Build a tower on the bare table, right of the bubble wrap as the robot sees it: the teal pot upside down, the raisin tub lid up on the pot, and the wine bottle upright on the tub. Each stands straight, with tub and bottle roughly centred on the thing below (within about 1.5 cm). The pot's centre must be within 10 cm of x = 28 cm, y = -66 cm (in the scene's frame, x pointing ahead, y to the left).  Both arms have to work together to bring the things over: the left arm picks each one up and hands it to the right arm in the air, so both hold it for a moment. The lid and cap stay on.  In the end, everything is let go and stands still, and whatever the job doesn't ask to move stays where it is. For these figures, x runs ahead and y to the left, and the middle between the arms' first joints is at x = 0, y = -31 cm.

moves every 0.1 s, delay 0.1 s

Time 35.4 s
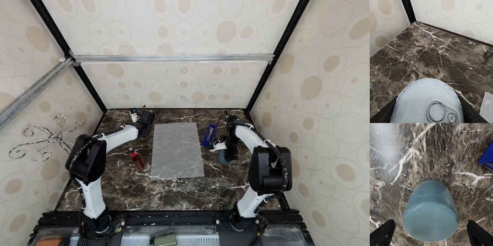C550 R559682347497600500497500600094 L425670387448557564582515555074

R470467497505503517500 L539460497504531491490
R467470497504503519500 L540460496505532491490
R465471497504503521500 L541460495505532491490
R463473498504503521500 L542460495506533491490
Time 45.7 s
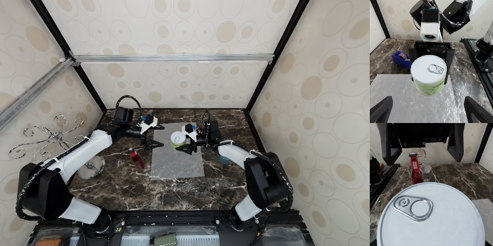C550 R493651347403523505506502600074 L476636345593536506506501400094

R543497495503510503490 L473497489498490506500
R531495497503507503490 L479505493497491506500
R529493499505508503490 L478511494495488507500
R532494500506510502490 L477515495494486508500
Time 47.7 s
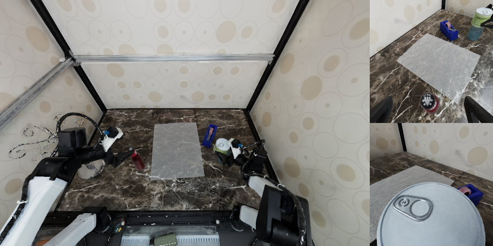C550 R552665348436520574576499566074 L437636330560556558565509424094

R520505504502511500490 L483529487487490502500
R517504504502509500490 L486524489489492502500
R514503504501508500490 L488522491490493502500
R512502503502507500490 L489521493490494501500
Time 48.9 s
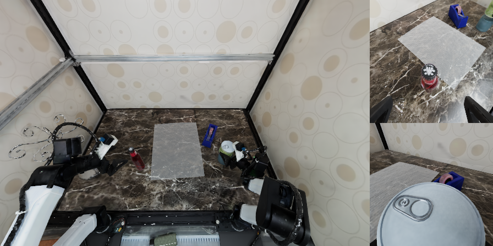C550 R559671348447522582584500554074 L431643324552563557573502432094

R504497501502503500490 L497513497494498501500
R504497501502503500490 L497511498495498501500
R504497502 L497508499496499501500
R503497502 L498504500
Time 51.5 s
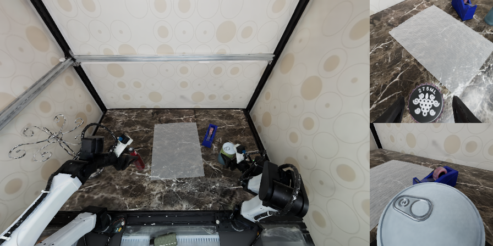C550 R563676349451520585587500550074 L438658332550568553573499432063

R497504497 L503500508
R497504497 L502498507
R496504497 L501498505
R496504497 L501499505
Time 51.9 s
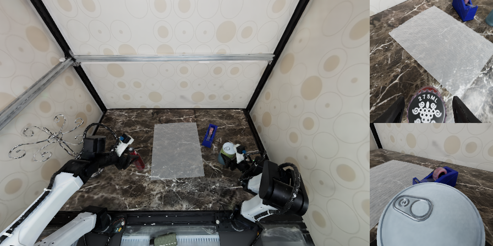C550 R563676349451520585586499550074 L439658333550567554574499432063

R496504497 L501499504
R497504497 L501499504
R497504497 L501500502
R498504498
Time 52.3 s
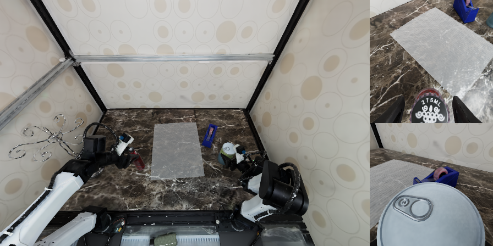C550 R562676349450520584586498551074 L439658334550566555574499433063

R498504498
R499504498
R499504498
R499504498
R499503499
R499503499
R499504499
R499503499
R500503499
R500503499
R500503499
R500503499
R500502499
R500502499
R500502499
R500502499
R500502499
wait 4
R500502499499500501522 L500500500500500500493
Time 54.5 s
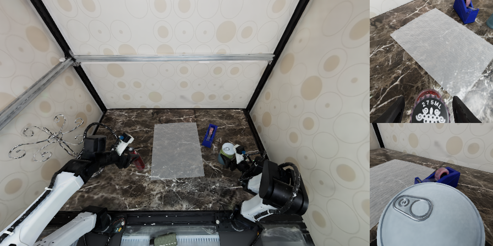C550 R562677349449520584585497552074 L439658335551566555574499433063

R500501499499500501522 L500500500500500500493
R501498501501500500516 L500500500500500500486
R504485508508500496500 L500500500500500500486
R507479505509500495500 L500500500500500500486
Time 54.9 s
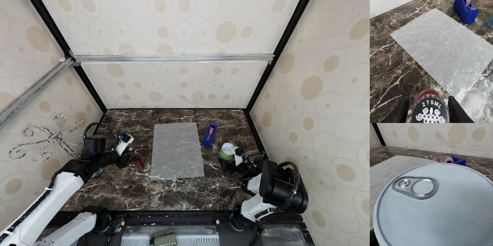C550 R561682346448525582585507552094 L439658335551566555574499433045

R509475502509500495500 L500499500500500500486
R510473498508500495500 L500499500500500500486
R508476495506499496500 L500499500500500500486
R506481493504498497500 L500495500500500501486
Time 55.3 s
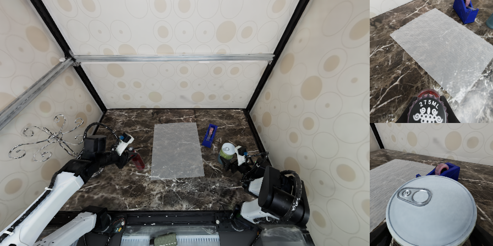C550 R564676345451522584587503550094 L439658335551566555574499433030

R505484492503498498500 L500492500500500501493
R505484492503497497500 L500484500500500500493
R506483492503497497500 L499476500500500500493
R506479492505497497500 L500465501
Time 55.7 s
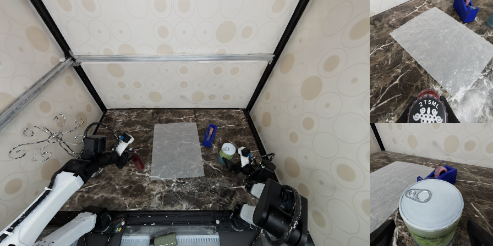C550 R566672342451521584587503550094 L439658333550569553575498433030

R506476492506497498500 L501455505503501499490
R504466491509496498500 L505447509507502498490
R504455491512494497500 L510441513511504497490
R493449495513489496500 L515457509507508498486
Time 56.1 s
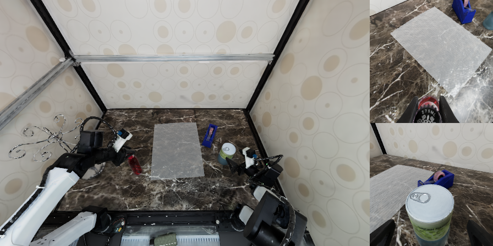C550 R569664339451517585587501550094 L440644335550566555574500433021

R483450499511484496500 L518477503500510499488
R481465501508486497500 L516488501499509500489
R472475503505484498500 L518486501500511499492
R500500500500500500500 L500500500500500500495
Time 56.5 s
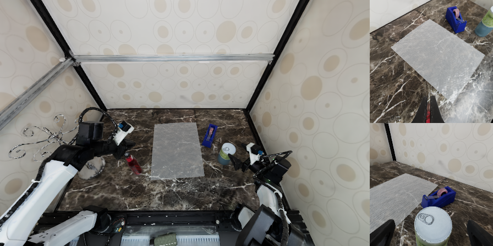C550 R565653339441511580580496560094 L444641336554567551569499428001

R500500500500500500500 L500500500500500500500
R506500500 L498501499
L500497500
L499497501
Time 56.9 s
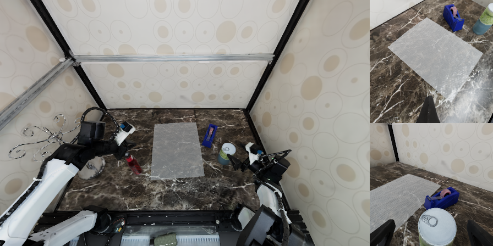C550 R565653339441511580580497560094 L444642336554568550568499427000

L499497501
L499497501501499500540
L499497500501499500540
L499497500501500500540
L499496500501500499540
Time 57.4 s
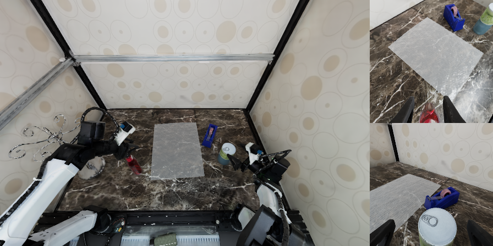C550 R565653339441511580580498560094 L444642336554568550569499427043

L500497500501500499540
L500497499501500499529
L496495495501499500513
L492494492501499501505
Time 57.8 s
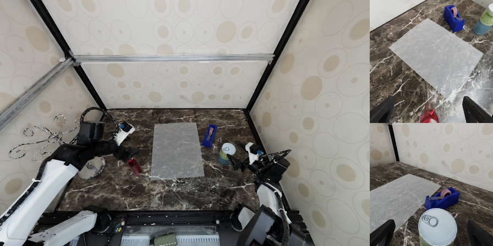C550 R565653339441511580580497560094 L444641336554567551569500427094

L483491483501497502500
L476490476500495503500
L472494469499495505500
L472500466497496506500
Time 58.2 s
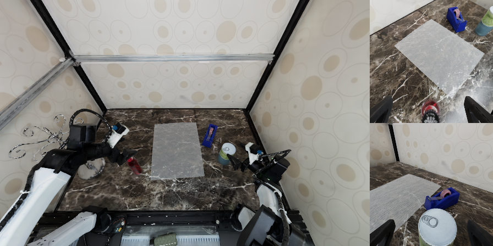C550 R565653339441511580580497560094 L439637331551566555572502431094

L479506473496498506500
L483514477493500505500
L488519481492501505500
L489520483491501504500
